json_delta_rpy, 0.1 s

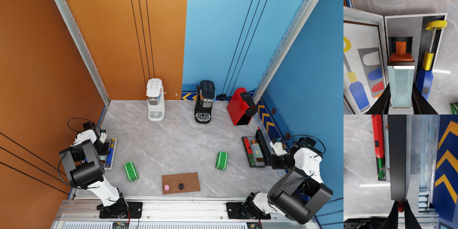R 197 -463 99, 25 0 -97, -3 -100 -1, 11. L 280 472 36, 9 10 -99, 7 -99 -10, 37. Camera -123 59 877, 64 1 -76, 1 -100 0

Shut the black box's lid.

{"right": {"position": {"x": -0.3, "y": 2.0, "z": -0.6}, "grip": 0.00}, "left": {"grip": 0.00}}
